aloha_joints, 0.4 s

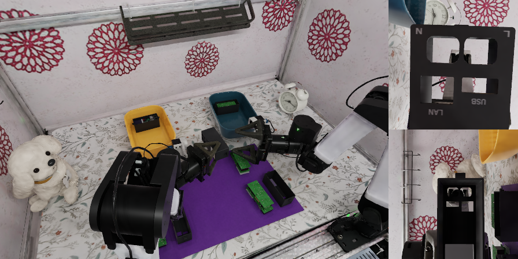R joints 23 102 25 78 -41 91, 316 -54 141, 44 90 -1, -2 -1 -100, 84. L joints -27 105 32 74 42 -91, 313 20 136, 35 -94 -3, 4 -2 100, 41. Camera -80 239 651, 67 -25 -69, -36 -93 0
[-0.479, 1.840, 0.550, 1.283, 0.739, -1.582, 0.44, 0.401, 1.786, 0.434, 1.363, -0.719, 1.594, 0.91]

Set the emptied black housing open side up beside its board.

[-0.481, 1.834, 0.549, 1.297, 0.731, -1.583, 0.00, 0.403, 1.786, 0.434, 1.370, -0.705, 1.594, 0.91]
